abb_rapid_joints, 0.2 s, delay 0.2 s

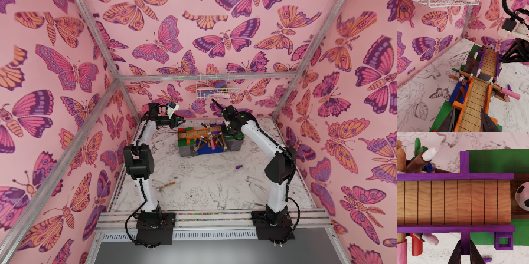R joints 28 114 114 -65 11 19, 434 -109 198, 45 2 -89, 11 -99 3, 9. L joints 1 118 106 -35 66 30, 496 164 259, 30 -91 -29, -90 -37 24, 29. Camera -121 73 886, 64 0 -77, -2 -100 -1
T_ROB_R: MoveAbsJ [28.3,114.0,114.0,-65.0,11.2,18.9], vmax, fine, tool0;
T_ROB_R: g_MoveTo 9.4;
T_ROB_L: MoveAbsJ [1.3,117.6,106.0,-35.1,66.1,29.7], vmax, fine, tool0;
T_ROB_L: g_MoveTo 28.7;

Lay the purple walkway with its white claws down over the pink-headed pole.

T_ROB_R: MoveAbsJ [28.2,113.6,113.3,-63.7,12.2,18.9], vmax, fine, tool0;
T_ROB_R: g_MoveTo 0.0;
T_ROB_L: g_MoveTo 29.7;
